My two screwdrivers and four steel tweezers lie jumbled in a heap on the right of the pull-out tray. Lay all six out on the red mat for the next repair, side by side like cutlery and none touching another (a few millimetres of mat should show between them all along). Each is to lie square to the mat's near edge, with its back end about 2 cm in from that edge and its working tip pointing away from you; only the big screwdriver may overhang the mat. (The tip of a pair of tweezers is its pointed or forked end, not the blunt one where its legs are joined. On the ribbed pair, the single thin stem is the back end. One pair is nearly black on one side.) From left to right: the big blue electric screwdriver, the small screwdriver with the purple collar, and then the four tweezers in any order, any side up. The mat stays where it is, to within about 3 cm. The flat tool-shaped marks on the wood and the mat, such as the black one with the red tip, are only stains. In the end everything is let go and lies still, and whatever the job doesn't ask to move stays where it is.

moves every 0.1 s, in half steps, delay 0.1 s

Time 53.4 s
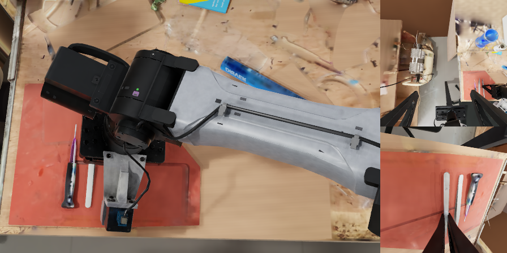C573 R462674295464593498407464504007 L394602321501588548600500497095

R504498502
R504498502
R504498502
R504498502
R504498502502502498514
R504496502502502498509
R506496502502502498505
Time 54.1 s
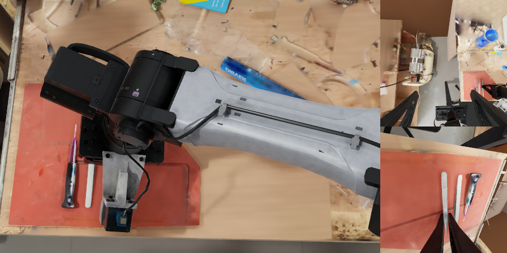C573 R461674295462593498407463503014 L394602321501588548600500497095

R512496501
R510492501
R510490501
R510478501502502498500
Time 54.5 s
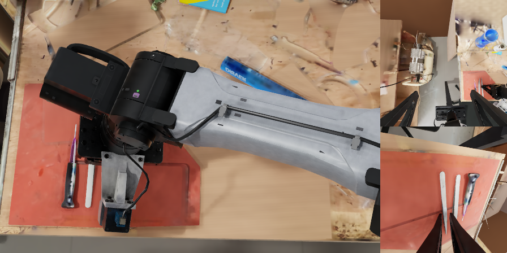C573 R461674295462592498408462503016 L394602321501588548600500497095

R510464501
R508432501502502504500
R504398502505502512500
R496374506507502518500
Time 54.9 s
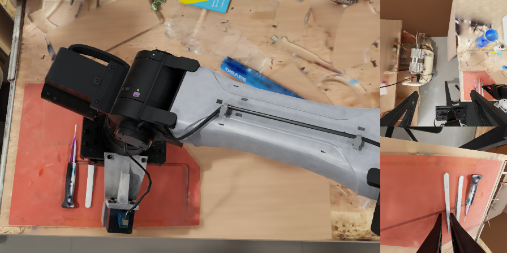C573 R463673294465594497406465504016 L394602321501588548600500497095

R489360509510502525500
R493388513507506520500
R497420514503512514500
R520452523490534503500
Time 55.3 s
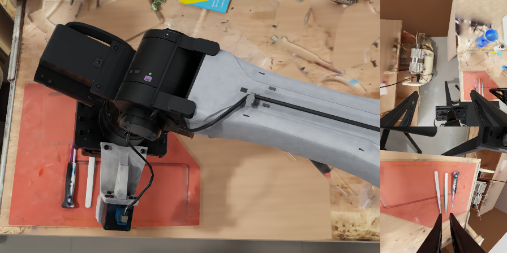C573 R463659294459591500409459503016 L394602321501588548600500497095

R536466533480554497500
R559466546469584490500
R579462563465606486500
R591460572463622485517
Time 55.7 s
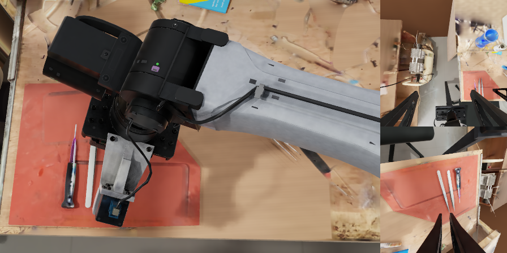C573 R469659296465594499410467528016 L394602321501588548600500497095

R597462571465632482517
R601466565467636480510
R601470561470640478500
R600484559474642478500
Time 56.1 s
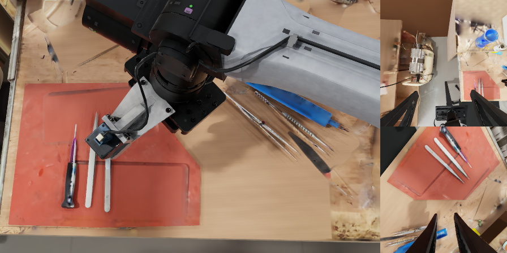C573 R484658306478598500441487580033 L394602321501588548600500497095

R601490561480642477500
R595502563487640481500
R595512561493636482500
R582518552499620486500
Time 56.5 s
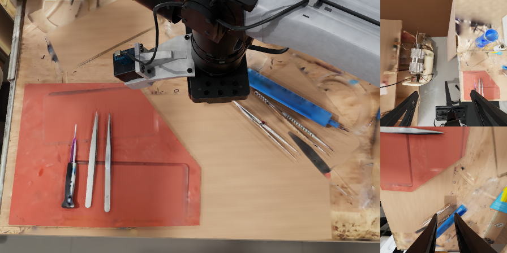C573 R500661314493600498502502600033 L394602321501588548600500497095

R564514550505604492500
R531500544512576499500
R511492541514554505500
R496480534515534509500
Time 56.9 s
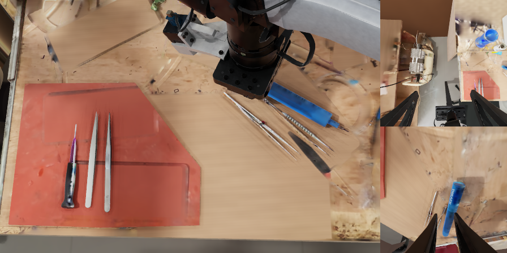C573 R512668317505600496546502589033 L394602321501588548600500497095

R492476529513522509500
R490470527513514509500
R490468527513510509500
R492468527513508509500
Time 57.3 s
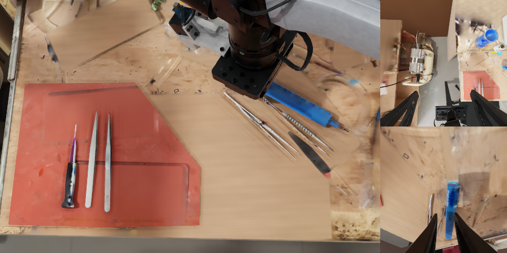C573 R512669318504600496554501584033 L394602321501588548600500497095

R492468527513506509500
R492470523511504509500
R493480517506504506500
R495490510
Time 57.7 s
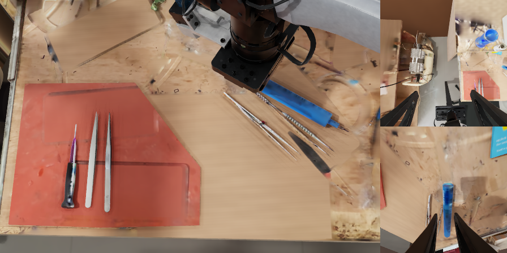C573 R512666320501600500556499583033 L394602321501588548600500497095

R496498504
R498504500
R502510498
R502510498
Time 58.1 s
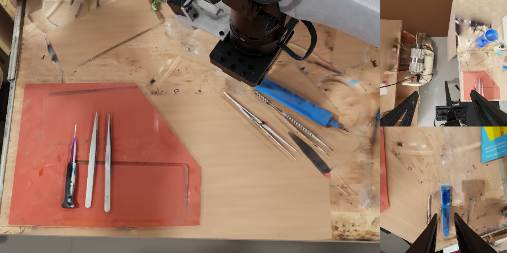C573 R511665321500600502557499582033 L394602321501588548600500497095

R502510498
R502508498
R502508498
R502508498
R502508498
R502508498
R502516500
R504524502
R504538502
R506550502
R506556500
R502554500
R498548500
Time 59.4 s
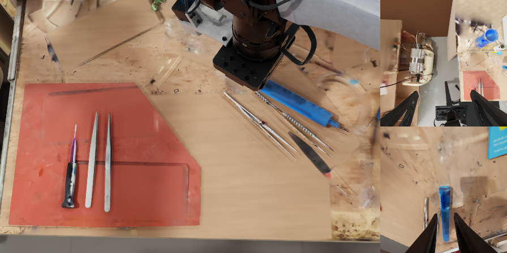C573 R512669321501600501558499582033 L394602321501588548600500497095

R498542500
R500534500
R500528498
R502522498
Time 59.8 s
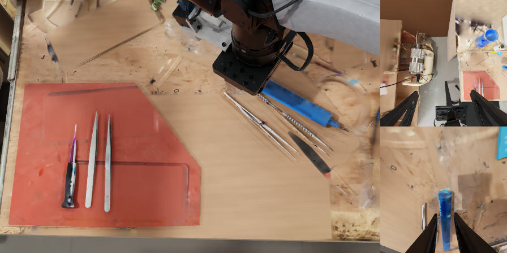C573 R512673322500600501558499582033 L394602321501588548600500497095

R504520496
R506520496
R506520494
R504516496
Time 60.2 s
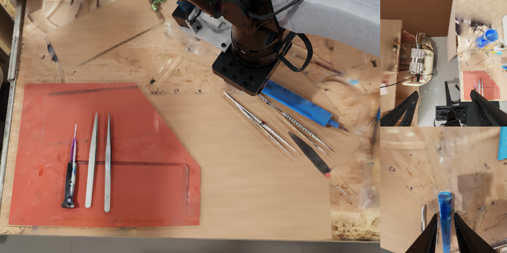C573 R512674322500600502558499582033 L394602321501588548600500497095

R502510498
R500504500
hold
hold
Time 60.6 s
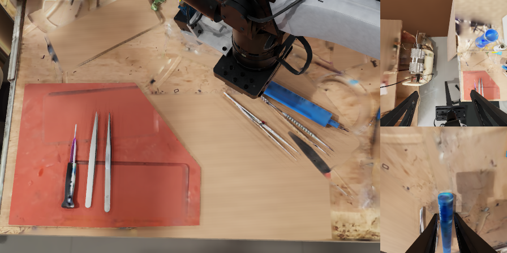C573 R512675321501600501558499582033 L394602321501588548600500497095

R500502500500498500493
R500502500500500500493
R500502500500500500486
R502500500502500500486
R502502502502500500487
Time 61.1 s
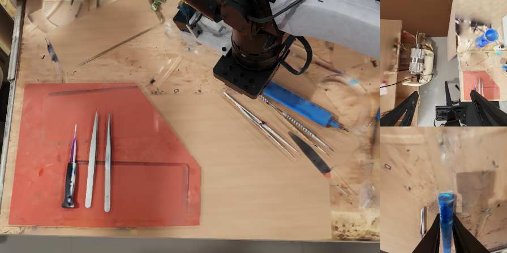C573 R512675321500600500557500582021 L394602321501588548600500497095

R502502502502500498490
R502502502502502498493
R502502500502502498493
R502494502
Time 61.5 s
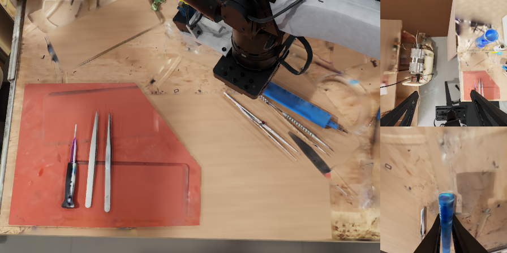C573 R512675321500600500557500582020 L394602321501588548600500497095

R502488502
R502466502
R502446500
R500436502
R496432500
R498448496
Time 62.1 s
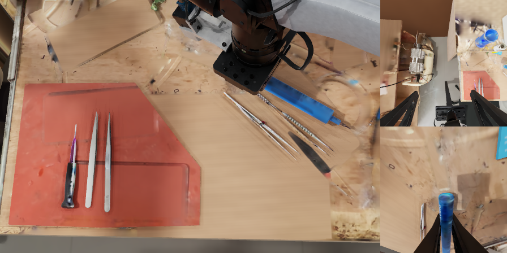C573 R512672322501600502557498582020 L394602321501588548600500497095

R500460494
R500468494
R496468496
R494468498
